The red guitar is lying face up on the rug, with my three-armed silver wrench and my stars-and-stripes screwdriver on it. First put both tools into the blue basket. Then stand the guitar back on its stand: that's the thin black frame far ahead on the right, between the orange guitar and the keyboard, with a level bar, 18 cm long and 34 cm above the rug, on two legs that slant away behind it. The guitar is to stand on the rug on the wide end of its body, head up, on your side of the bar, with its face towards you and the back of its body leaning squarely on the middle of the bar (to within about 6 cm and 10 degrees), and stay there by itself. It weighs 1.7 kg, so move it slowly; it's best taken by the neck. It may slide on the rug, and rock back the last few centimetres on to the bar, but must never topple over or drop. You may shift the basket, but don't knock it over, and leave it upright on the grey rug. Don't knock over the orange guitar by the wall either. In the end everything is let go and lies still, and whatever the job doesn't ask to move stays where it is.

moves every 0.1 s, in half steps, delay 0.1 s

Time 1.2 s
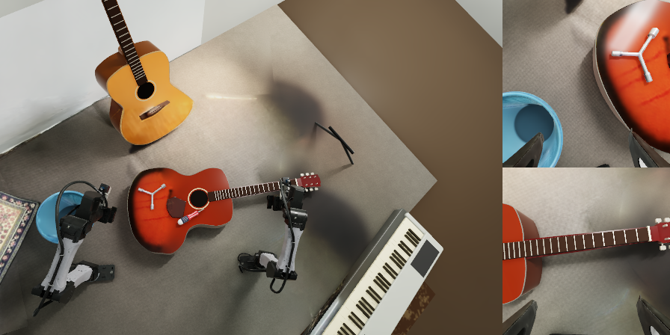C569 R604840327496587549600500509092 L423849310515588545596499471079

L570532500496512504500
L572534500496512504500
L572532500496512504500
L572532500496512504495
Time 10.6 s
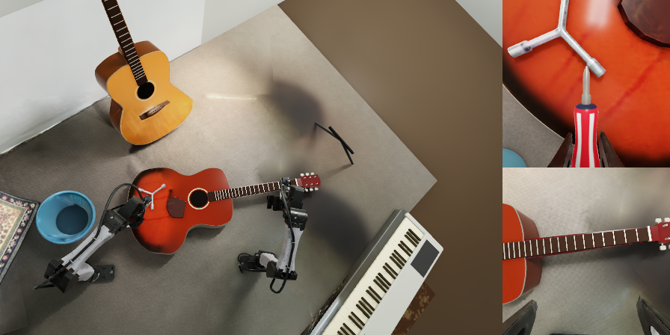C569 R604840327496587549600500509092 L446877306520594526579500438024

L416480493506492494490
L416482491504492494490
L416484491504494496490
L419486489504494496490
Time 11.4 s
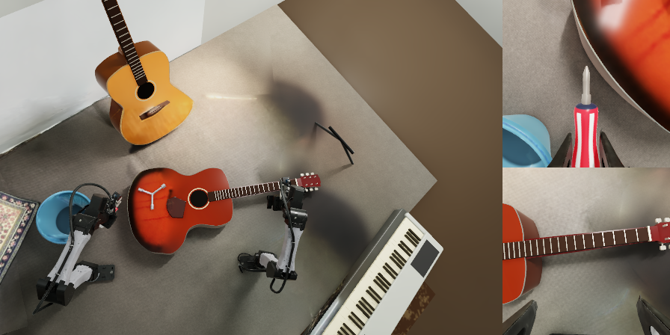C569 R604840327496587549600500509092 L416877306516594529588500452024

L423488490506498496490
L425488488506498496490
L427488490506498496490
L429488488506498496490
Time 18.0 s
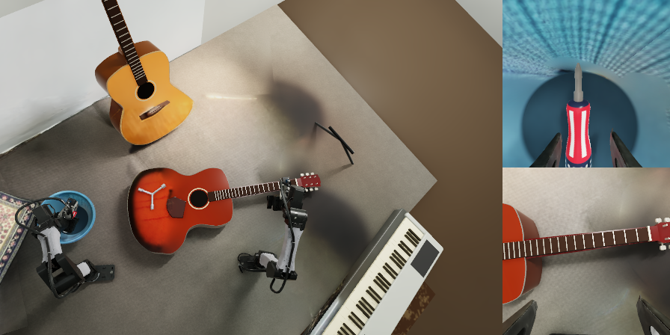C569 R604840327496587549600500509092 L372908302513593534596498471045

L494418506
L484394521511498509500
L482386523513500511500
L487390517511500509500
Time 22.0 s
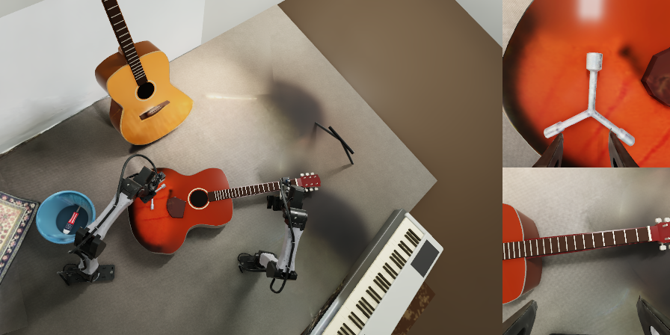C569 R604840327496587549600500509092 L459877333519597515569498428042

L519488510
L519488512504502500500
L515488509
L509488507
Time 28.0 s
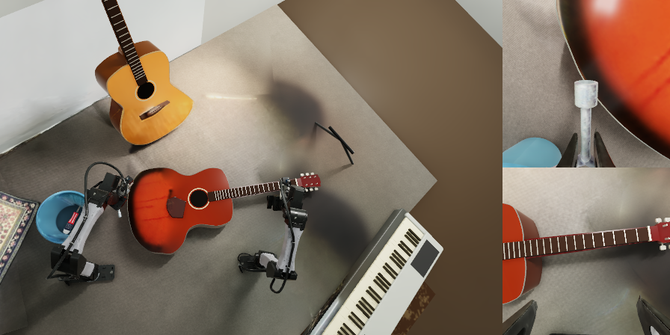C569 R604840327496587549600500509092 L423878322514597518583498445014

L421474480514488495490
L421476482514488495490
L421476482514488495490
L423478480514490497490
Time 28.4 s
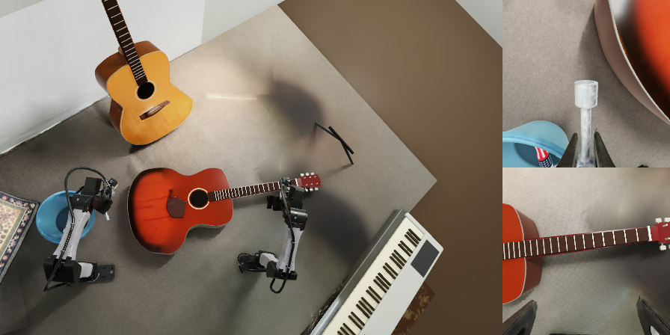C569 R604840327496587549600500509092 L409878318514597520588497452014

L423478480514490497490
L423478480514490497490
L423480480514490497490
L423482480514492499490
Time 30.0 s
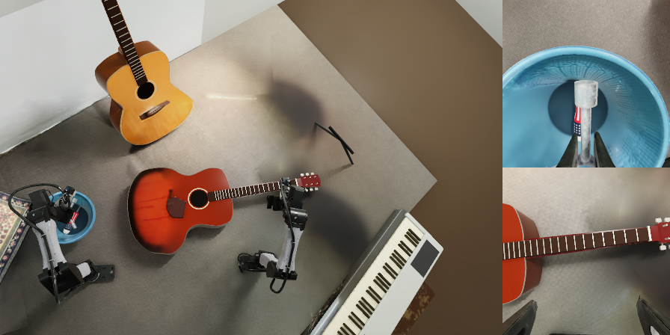C569 R604840327496587549600500509092 L375880308511595528595498469014

L482482499508496501490
L486482499508496501490
L492482501508498501490
L494482502508498501490
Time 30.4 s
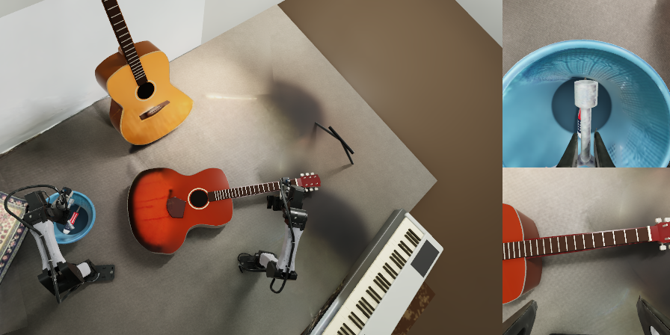C569 R604840327496587549600500509092 L373879307511595528596498471014

L496482504508500501490
L496484504508498501490
L498484504508498501490
L498484504508498501490
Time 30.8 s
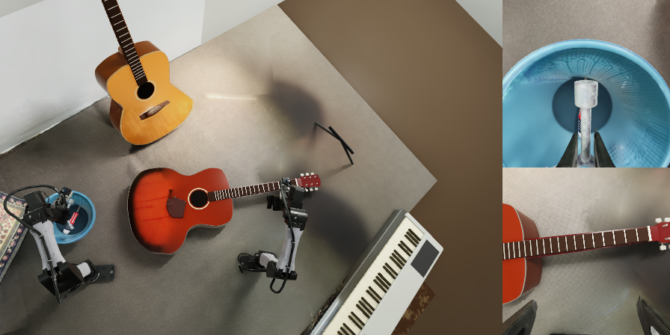C569 R604840327496587549600500509092 L373879307511595529595498470014

L498484504506498500490
L498484502506498502490
L498486504506500502490
L498488504
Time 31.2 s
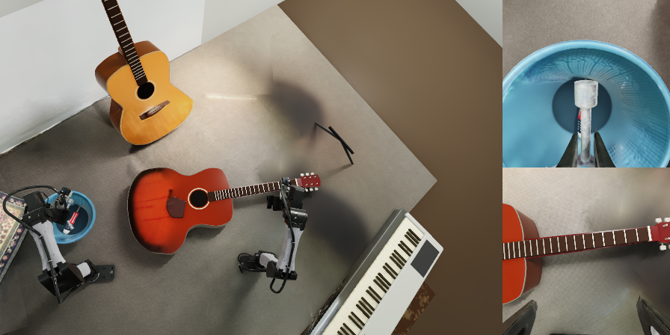C569 R604840327496587549600500509092 L373878307511595530596498471014

L498492504
L498494504
L498494504
L498494504
L498496502
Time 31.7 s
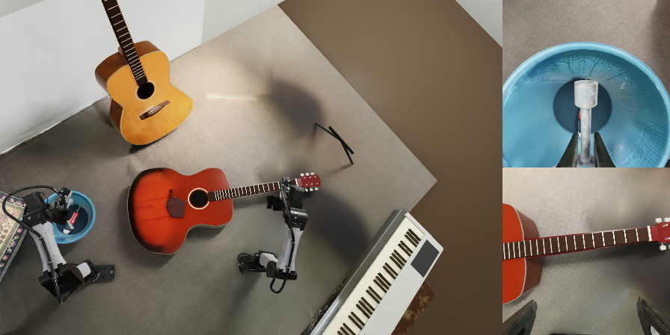C569 R604840327496587549600500509092 L373878307511594531596498471014

hold
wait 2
L500520500
L500540500
L502566494
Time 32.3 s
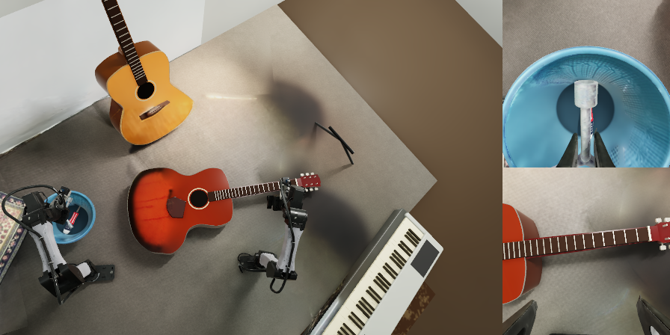C569 R604840327496587549600500509092 L372878309508593535596502471014

L509588483490500495490
L511592483490500495490
L512592481491500493490
L512570481489500493490
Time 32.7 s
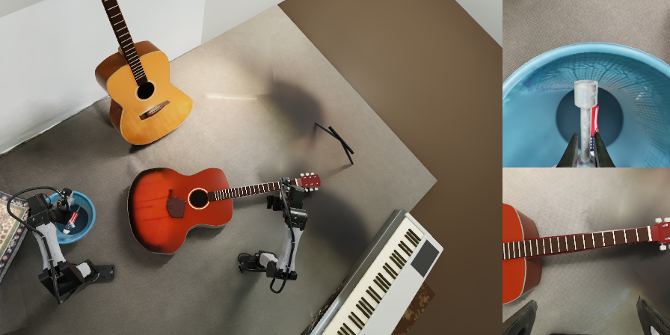C569 R604840327496587549600500509092 L371888310508593536596503471014

L512568481489500493490
L509568485489500493490
L512574481487500493490
L514566479487500493490
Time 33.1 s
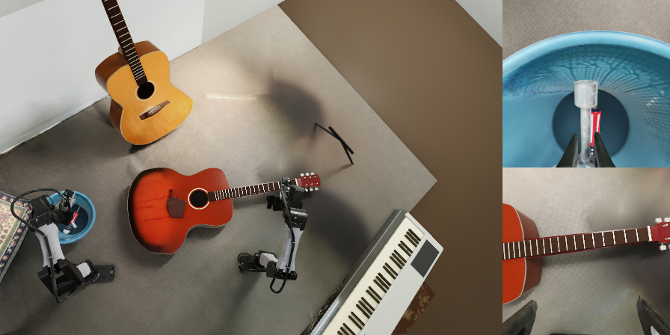C569 R604840327496587549600500509092 L371894310508593536596504471014

L514558479487500493490
L514554479489500493490
L512556479489500493490
L514556479487500493490
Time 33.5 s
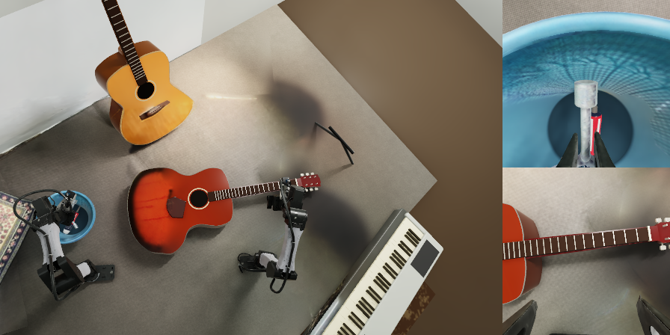C569 R604840327496587549600500509092 L371898310507593537596504471014

L514554479487500493490
L514554479487500493490
L514550479487500493490
L514544477487500493522
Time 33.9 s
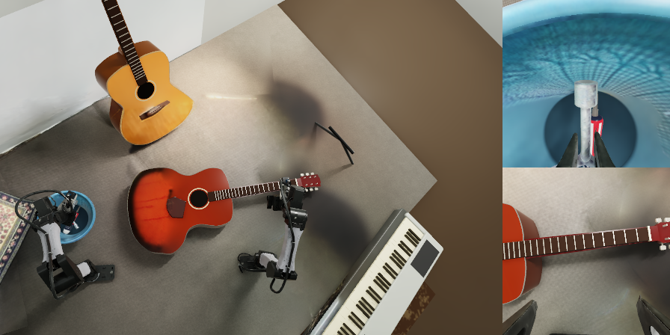C569 R604840327496587549600500509092 L371901310508593536596503471014

L514540479489500493522
L514538479489500493516
L516538477487500493500
L516540475487500493500
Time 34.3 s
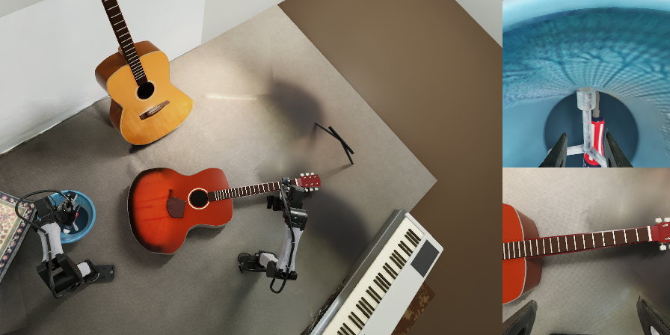C569 R604840327496587549600500509092 L371902310508593536596503471034

L512532481489500493500
L507518489494500498500
L502508494
L502502498
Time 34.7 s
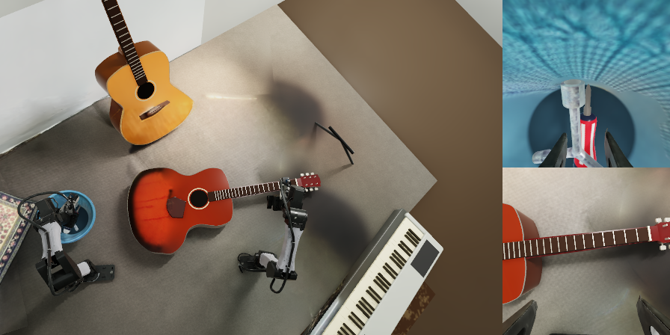C569 R604840327496587549600500509092 L373906307511594532596499471034

L500500500
hold
R488514505498514500500 L498474500
R475528512498528500500 L498450500
R465542513496542500500 L496422506
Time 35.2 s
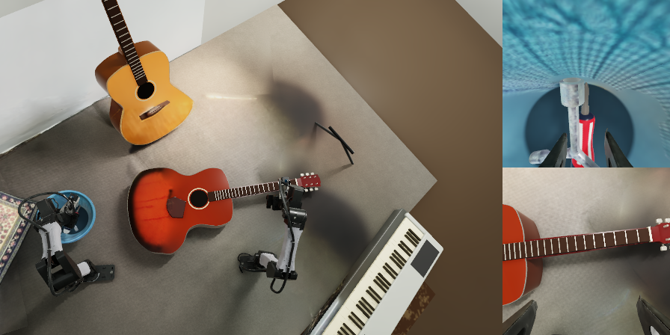C569 R601841329496587549600500507092 L374905305513595528596496471034

R469544510494554500500 L489398517508500505500
R475542510496562500500 L486392521511500507500
R479544516498566500500 L488394519511500507500
R478550520496568500500 L491396515509500507500
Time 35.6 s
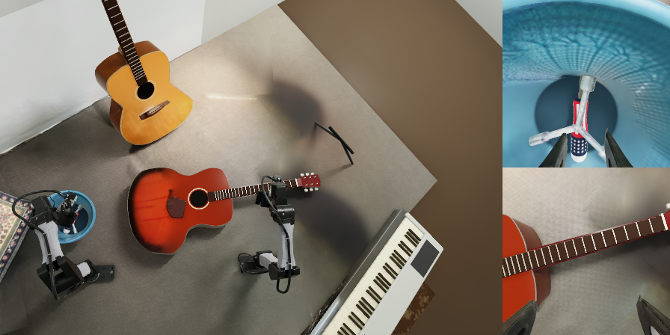C569 R592848330506589546599501486092 L374892305513595527596495471034

R478552520496568500500 L491396515509500507500
R476550520498568498500 L491396515509500507500
R476548518500566498500 L491396513509500507500
R474548518500566498500 L491400511509500507500
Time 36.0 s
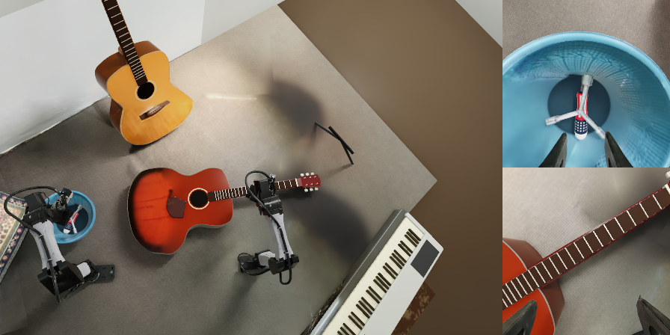C569 R586857334518591539592499460092 L374878306513595528596496471034

R475544516502564498500 L493406509510500505500
R470538520504564498500 L493436509508500505500
R468530524508564501500 L495464510506500504500
R466526529512562501500 L498484506
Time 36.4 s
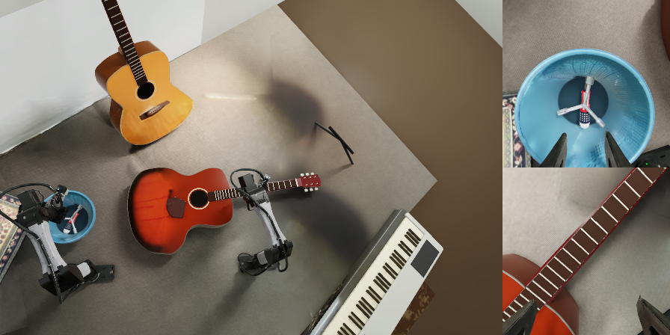C569 R580866335529592526577495436092 L373868307511594531596499471034

R464526527512562501500 L498486504
R462528527510560501500 L496486504
R460528527510560501500 L496486504
R474516522512544501500 L498490504
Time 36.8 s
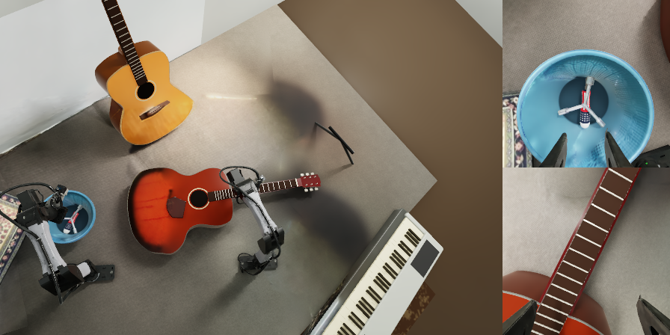C569 R573873339535592517556494417092 L373867307511594532596499471034

R474514520512540501500 L498496502
R476510518510536501500
R472516518508534501500
R479514512506526500500
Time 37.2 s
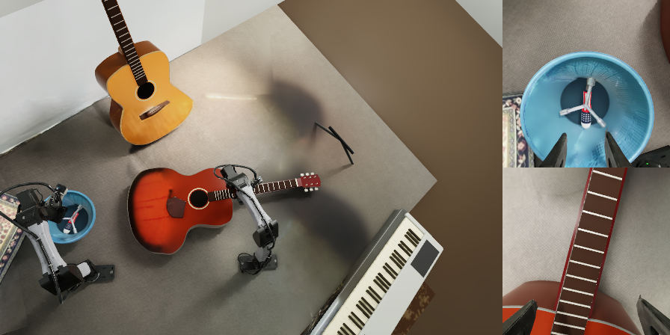C569 R569877341537592513540496409092 L373866308510594532596499471034

R479510510506524500500
R481506511506520500500
R479508510506518500500
R481510509504518500500
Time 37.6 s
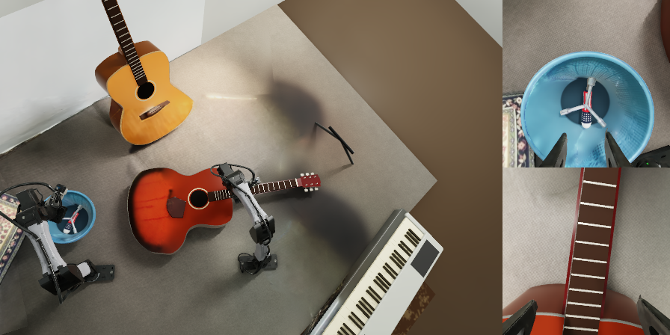C569 R567879342538592510531497405092 L372866308510594532596500471034

R481510509504516502500
R481510509504516502500
R483508507502514500500
R486504505502508500500
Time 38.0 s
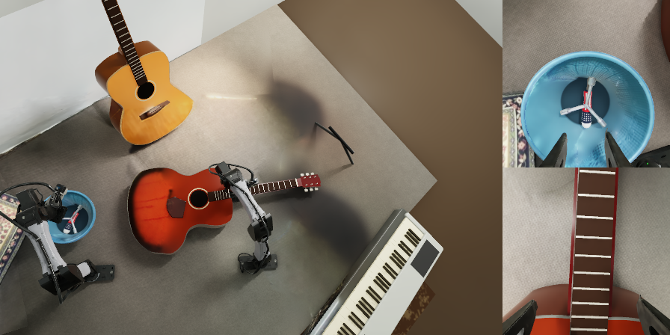C569 R565881343538592507524497403092 L372866308510594532596500471034

R490502503
R492498503
R492498503
R494498504
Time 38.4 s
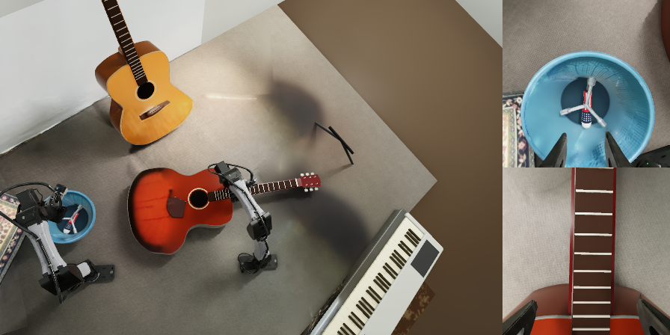C569 R565881343538592507522498403092 L372866308510594532596500471034

R494498504
hold
hold
hold
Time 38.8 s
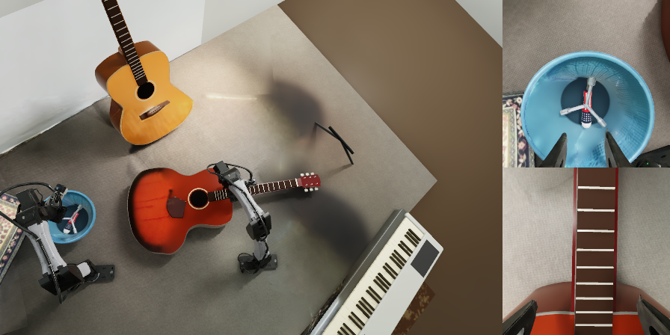C569 R564881343538592507522499402092 L372866308510594532596500471034

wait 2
R512516499503500488500
R520532498506500476500
R523532494504500478500
R527536494504500474500
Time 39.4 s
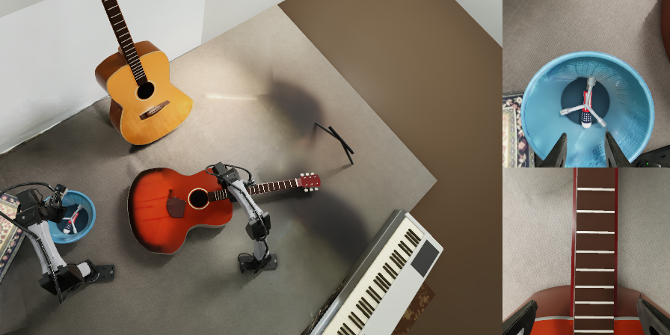C569 R565883343543590509522499403092 L372866308510594532596500471034

R530534496504502474500
R531536494504500474500
R526534496504500476500
R524528496502500478500
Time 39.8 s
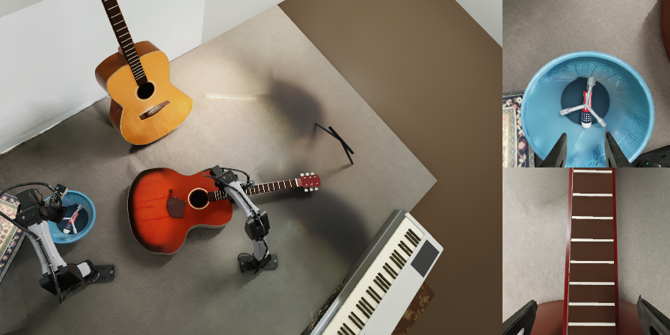C569 R567888343552585511522499402092 L372866308510594532596500471034

R522526496502500480500
R522526496501500482500
R521524494501500482500
R521524494501500482500
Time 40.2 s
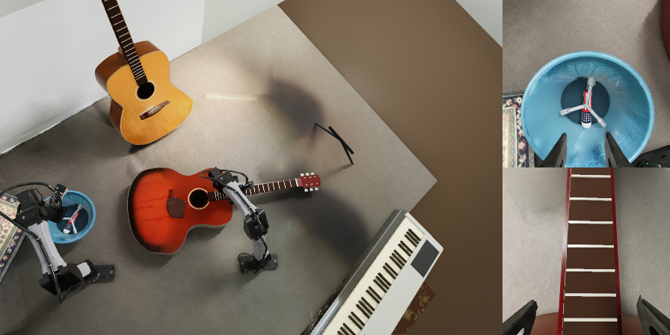C569 R569890343558581511521498402092 L372866308510594532596500471034

R518520495501500486500
R514516495501500490500
R512512495501500492500
R512510495500498494500
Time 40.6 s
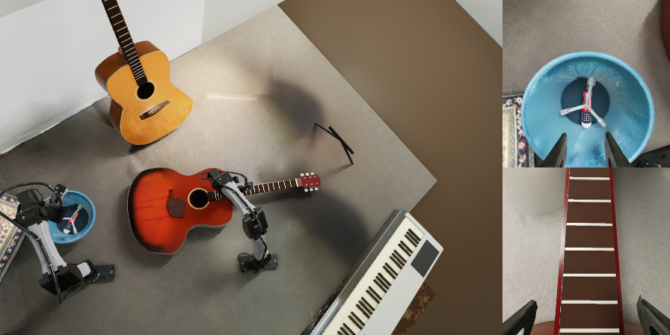C569 R570892343561578512521499402092 L372866308510594532596500471034

R511512493498498494500
R511510493498498494500
R508504497
R504500498
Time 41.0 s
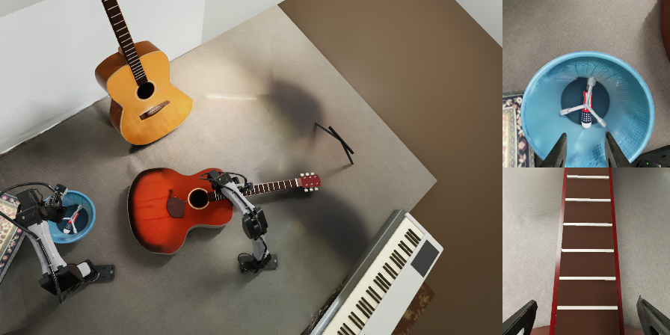C569 R571893342562577513522498402092 L372866308510594532596500471034

hold
hold
hold
hold
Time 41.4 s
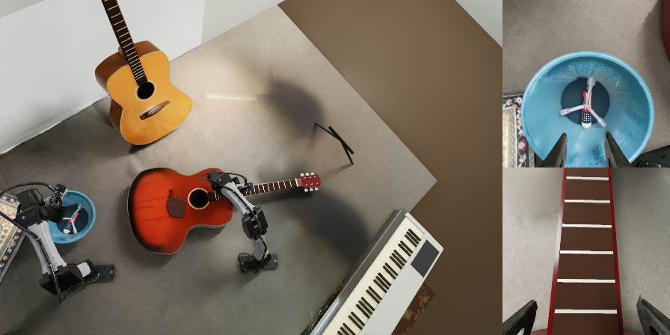C569 R571893342563577513522498402092 L372866308510594532596500471034

hold
R500498500500500502460
R500496500500500502460
R500496500500500502460
R500496498500500502460
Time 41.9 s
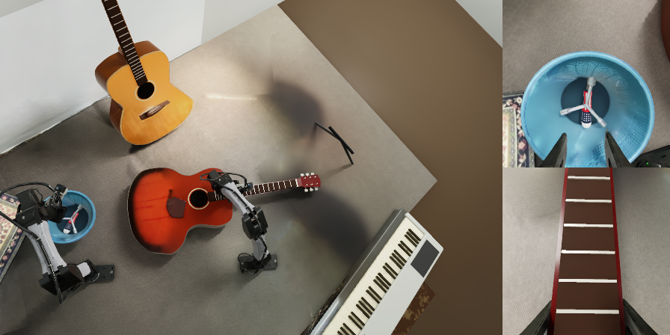C569 R571894342563577513522499402057 L372866308510594532596500471034

R500496498500500502460
R500496498500500502460
R506490498500500500490
R514484499
R524472502500502496490
R534460503
R550446504502502494490
R566432507503502492490
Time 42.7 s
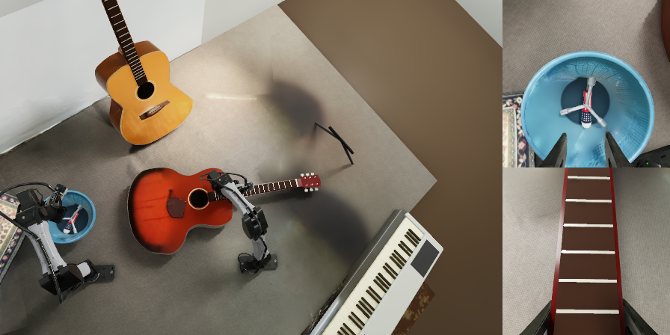C569 R571893342563577513522499402057 L372866308510594532596500471034

R586422509503504488490
R597418512503504486490
R601420514505502482490
R601420516508500481490
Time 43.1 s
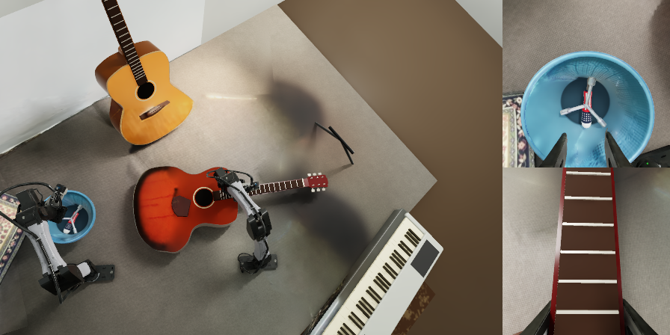C569 R580887343563577510519497402057 L372866308510594532596500471034

R601420514508500479490
R599416516508500479490
R601412514508500477490
R601410512510500475490
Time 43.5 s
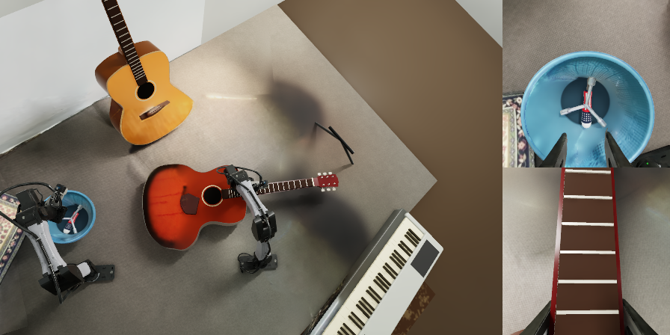C569 R590882344565575508516496401057 L372866308510594532596500471034

R604408510510500473490
R606406508510500473490
R608408507510500473490
R610408503510500471490
